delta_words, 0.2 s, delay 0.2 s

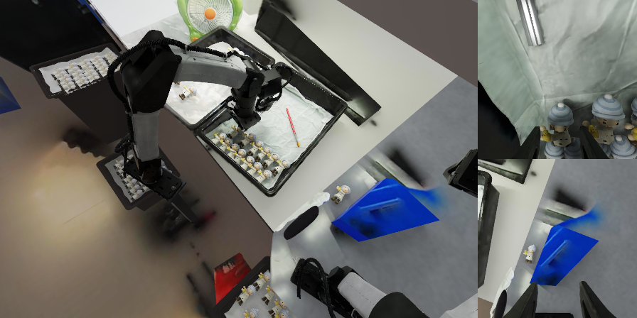R 424 400 153, 24 88 40, 85 1 -53, 42. L 12 659 450, -7 99 8, 54 10 -83, 40. Camera 715, 0 90 43, 100 0 0

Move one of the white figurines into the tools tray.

R right 1 away 1 tipaway 0 close 1 L right 1 down 8 away 2 cw 3 open 1
